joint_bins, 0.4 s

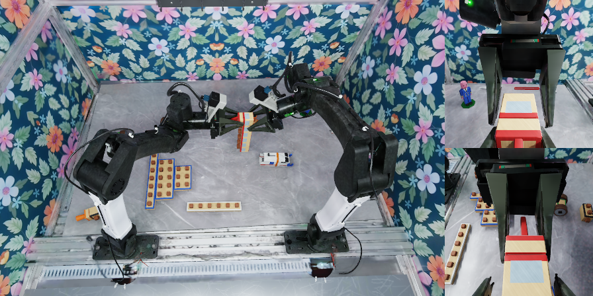R joints 10 97 87 -61 -58 -70, 327 -100 248, -1 86 -52, 100 1 0, 55. L joints -31 105 60 46 58 0, 329 -60 253, 1 -100 0, -100 -1 0, 32. Camera -148 10 877, 51 -2 -86, -3 -100 1

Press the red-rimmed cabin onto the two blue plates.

128 127 128 128 128 127 131 128 128 128 128 128 128 0
